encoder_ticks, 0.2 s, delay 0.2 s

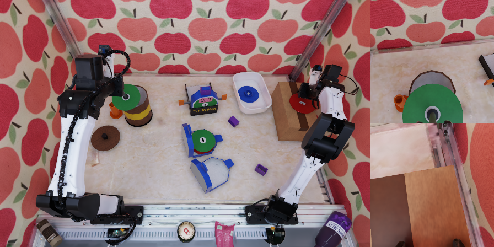R joints -26 124 108 -38 -11 -10, 519 -520 146, 60 -9 -80, -20 -98 -4, 40. L joints -4 78 98 -54 0 1, 378 278 390, 83 -6 -56, -9 -100 -2, 20. Camera -141 50 963, 51 -1 -86, 0 -100 1
1755,3455,3277,1616,1926,1937,40,2002,2937,3167,1432,2047,2061,20

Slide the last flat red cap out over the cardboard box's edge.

1742,3380,3154,1578,1932,1916,40,2002,2937,3167,1432,2047,2061,0
